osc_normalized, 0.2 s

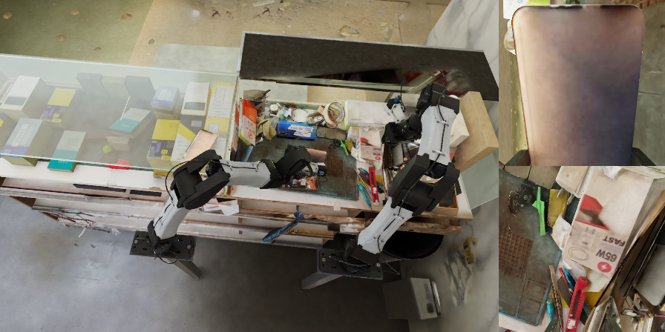R 387 -415 172, 20 13 -97, 29 -95 -7, 31. L 344 -130 84, 73 -40 -56, -60 1 -80, 67. Camera -182 26 982, 46 2 -89, 9 -100 2

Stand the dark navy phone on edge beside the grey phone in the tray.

[-0.111, 0.309, 0.094, -0.031, -0.003, 0.379, 0.31, -0.016, -0.078, 0.061, -0.024, -0.375, -0.097, 0.42]
